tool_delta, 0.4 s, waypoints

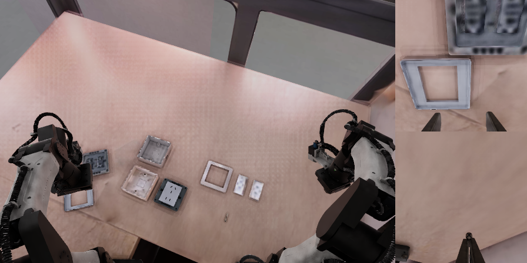R 408 766 207, 7 98 -21, 94 1 35, 2. L -325 775 210, 0 100 -2, 97 1 23, 45. Camera 839, 2 89 46, 100 -2 0

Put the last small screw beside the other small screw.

R507398507508501536498 L504500541500501500499
